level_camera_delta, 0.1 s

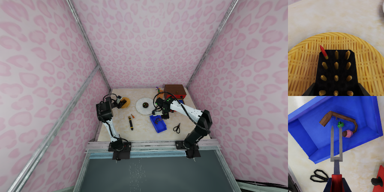R 186 744 356, 4 100 0, 7 0 100, 12. L -278 849 600, 52 55 65, 78 0 -63, 48. Camera 887, 0 77 64, 100 1 0

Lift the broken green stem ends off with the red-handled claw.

R501501500500500500488 L490508505499497503488
